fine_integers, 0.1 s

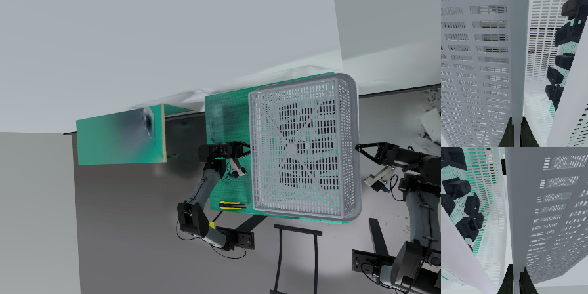R 445 -236 182, 29 96 0, 2 -1 100, 8. L 447 122 179, 3 -100 0, -2 0 -100, 8. Camera 469 -217 1038, -1 49 -87, -3 -87 -49
44504,-23642,18227,3293,20611,20763,800,44735,12242,17907,-485,22146,-22166,785

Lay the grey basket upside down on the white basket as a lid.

44393,-23479,17871,3230,20620,20765,496,45025,12195,17775,-297,22125,-22156,544
